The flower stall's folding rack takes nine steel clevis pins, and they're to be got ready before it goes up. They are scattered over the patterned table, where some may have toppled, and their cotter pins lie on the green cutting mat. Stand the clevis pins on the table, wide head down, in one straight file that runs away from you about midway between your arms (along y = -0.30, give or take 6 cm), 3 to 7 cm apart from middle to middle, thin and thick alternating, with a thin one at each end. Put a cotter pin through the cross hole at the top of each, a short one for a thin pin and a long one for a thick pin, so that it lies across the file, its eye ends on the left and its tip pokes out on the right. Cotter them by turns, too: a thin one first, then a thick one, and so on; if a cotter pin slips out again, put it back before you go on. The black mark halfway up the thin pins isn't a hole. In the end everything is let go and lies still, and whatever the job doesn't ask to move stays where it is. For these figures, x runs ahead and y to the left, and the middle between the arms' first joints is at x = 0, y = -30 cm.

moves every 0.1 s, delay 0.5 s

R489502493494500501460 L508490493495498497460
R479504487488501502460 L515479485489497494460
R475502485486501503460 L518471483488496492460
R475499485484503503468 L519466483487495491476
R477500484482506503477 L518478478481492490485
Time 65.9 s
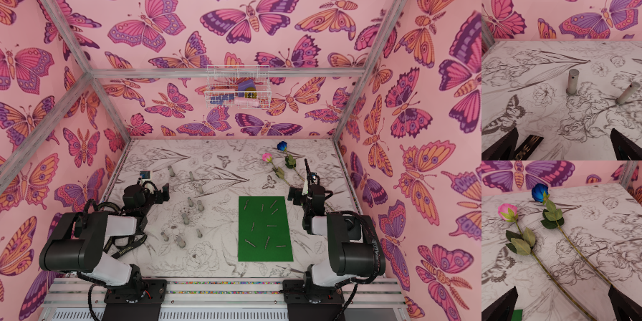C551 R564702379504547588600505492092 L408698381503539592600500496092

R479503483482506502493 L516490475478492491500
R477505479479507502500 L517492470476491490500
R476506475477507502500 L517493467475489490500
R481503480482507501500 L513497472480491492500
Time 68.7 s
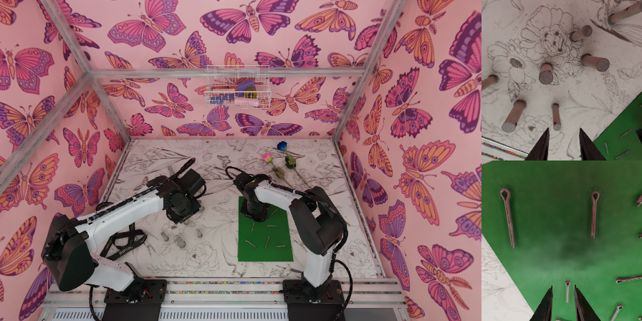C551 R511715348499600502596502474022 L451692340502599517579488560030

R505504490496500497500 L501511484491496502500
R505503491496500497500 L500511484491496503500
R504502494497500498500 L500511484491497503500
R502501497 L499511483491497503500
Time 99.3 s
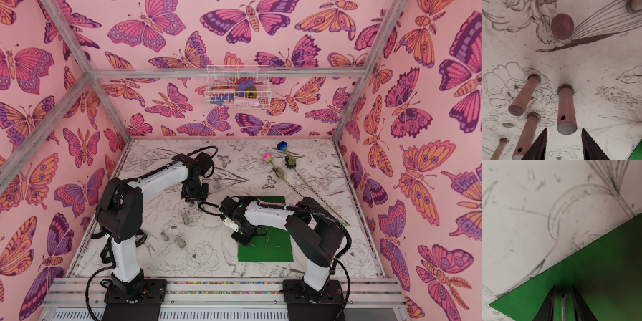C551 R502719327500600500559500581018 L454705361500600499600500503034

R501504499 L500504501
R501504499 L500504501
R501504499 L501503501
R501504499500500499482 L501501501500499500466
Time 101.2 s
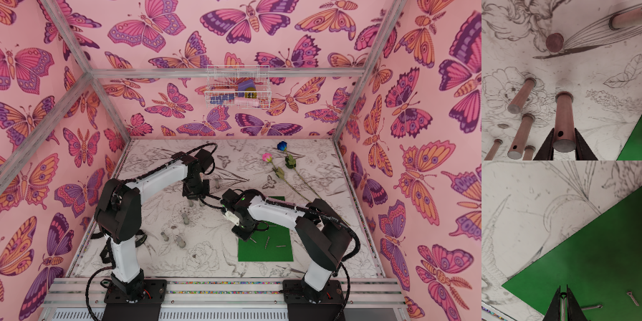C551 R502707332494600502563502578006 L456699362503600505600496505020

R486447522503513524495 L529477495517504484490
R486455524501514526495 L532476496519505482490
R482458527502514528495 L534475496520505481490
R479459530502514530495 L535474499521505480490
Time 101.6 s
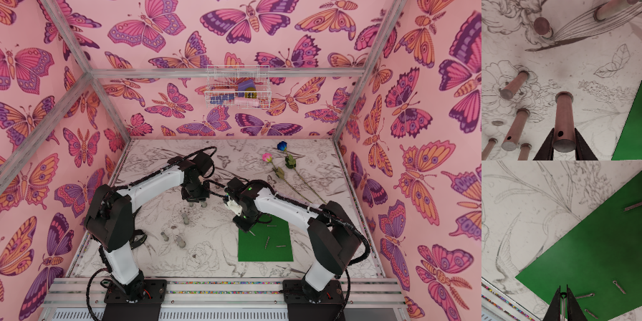C551 R501699336486599502569508572006 L459698358509599510600491502020

R477458531503513531495 L536473501521504480490
R477458531502513532495 L536471502522504480490
R478458530501512532495 L537469503523504479490
R479456528500511532495 L536467503524504479490
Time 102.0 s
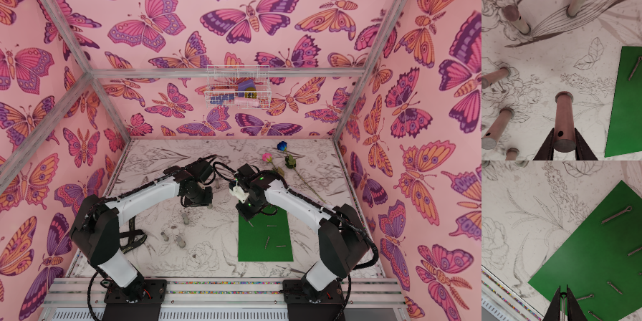C551 R501692343470595504576521561006 L465695354520596521598480496020

R479454528499510531495 L536465504525503479490
R481460519500506524495 L529467508520501483490
R483461517500505522495 L527466509519501483490
R484462516500504520495 L524466510519500484490
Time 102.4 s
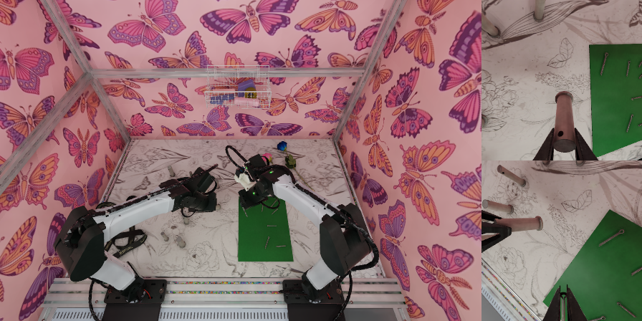C551 R497687353449586510578540548006 L473693350534588532594469487020

R486461517500504520495 L522468507518501484490
R488462517501504518495 L521468505517501485490
R485465512502502516495 L517467508514500487490
R482467508503501514495 L514468509512500488490
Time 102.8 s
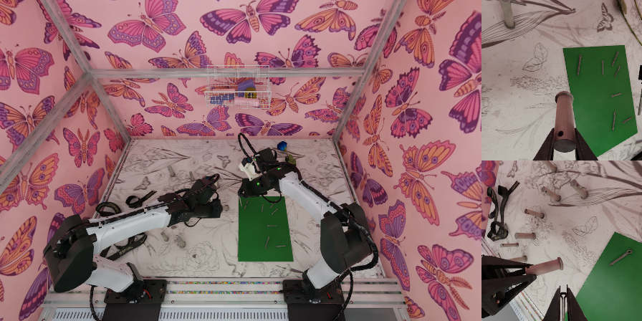C551 R495682359434574514573557539006 L479690348543580542590461480020

R481471506504501513495 L511470509511500489490
R482474505503501512495 L510472508510500490490
R483477503503501512495 L509473507510500490490
R482478501502500511495 L509474506509500491490
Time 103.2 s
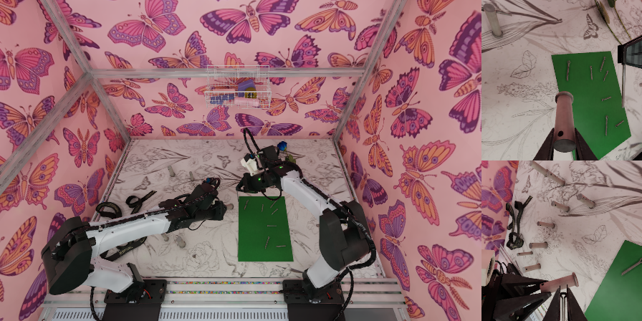C551 R493679363427567515567567532006 L483689347548574547588459476020

R485478500503499510495 L509476506508501491490
R488477501504499508495 L508481506506501493490
R491478501504498507495 L506489505504501496490
R492478500504498506495 L504495502
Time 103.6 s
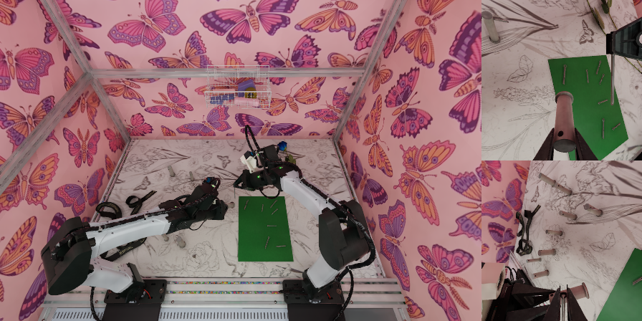C551 R490677365423562517564571529006 L483688348549572549587457475020

R492479499504498506495 L502499501
R492478500505498506495
R493480500505498505495
R495482500504498504495
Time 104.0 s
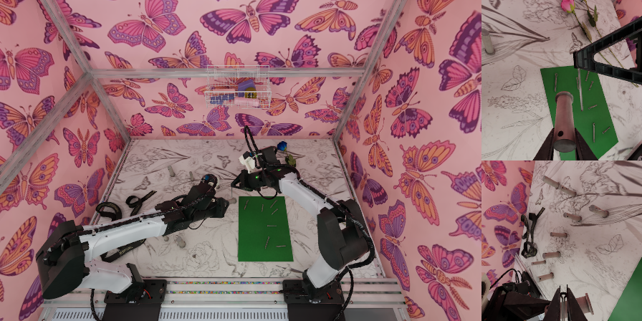C551 R489677365421559518562574527006 L485682349554565554584453473020

R498484500504499503495
R499486501503500502495
R499487502503500502495
R499491502
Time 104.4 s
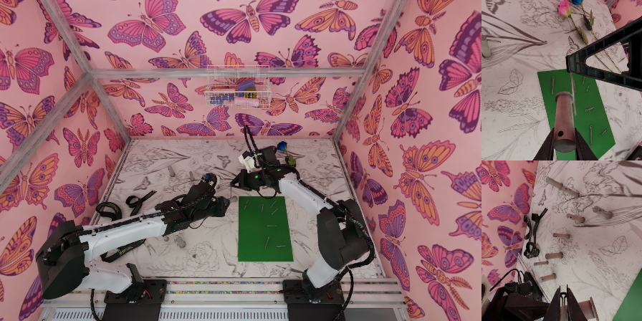C551 R487676365420557517560575528006 L485682350555564554583452472020

R500496501
hold
hold
hold
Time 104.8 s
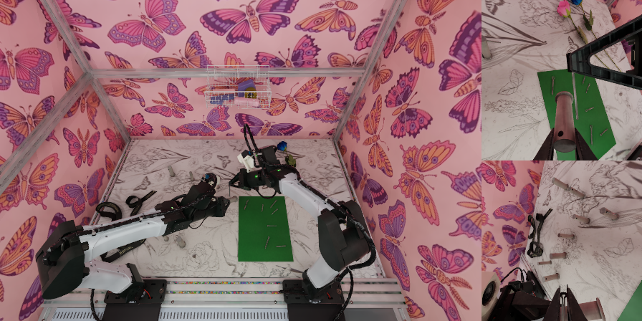C551 R487673365418555518558576530006 L485682350555564554583453471020

R495504500501500499495
R491506499
R488508499502501498495
R490510501502502497495
R495513502501503497495
R499515500500503497495
R501516501499503497495
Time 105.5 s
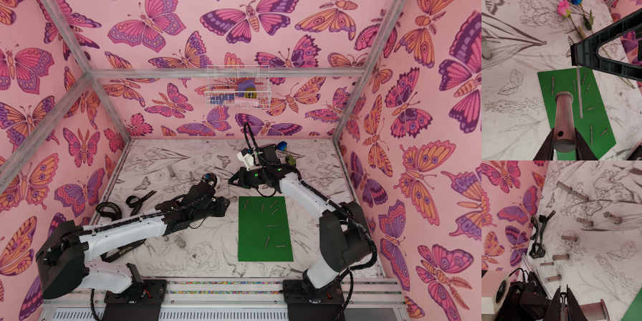C551 R485671365417553517556576532006 L485682350555564554583453471020

R503517500498503497495
R503515500498503497495
R504515500498502497495
R504515500498502497495
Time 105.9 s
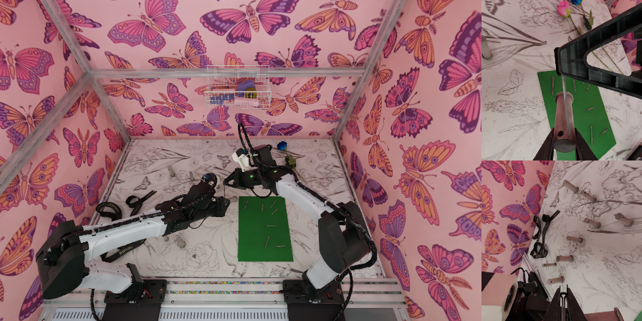C551 R482670364417552518555575535006 L485682350555564554583453471020

R503515500498502497495
R503513500499502497495
R502509501
R501506499
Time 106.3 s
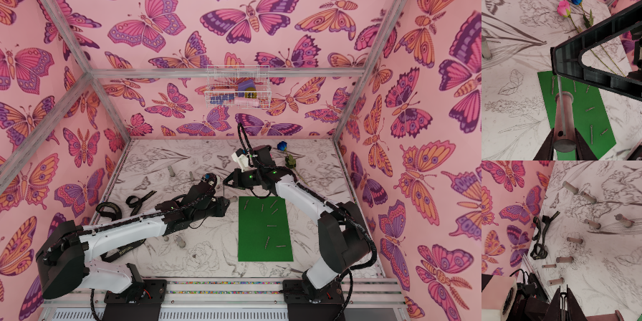C551 R481671364417553519556576535006 L485682350555564554584453471020

R500504496
R500504495
R501501494
R501499495 L500498501
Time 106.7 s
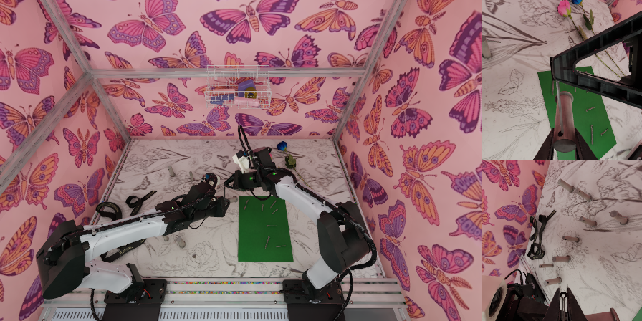C551 R482674364419555520558575533006 L485682350554564554584453471020

R501498496 L500498501
R501498496 L500498502
R500498496 L500498502
R500498496 L499498502
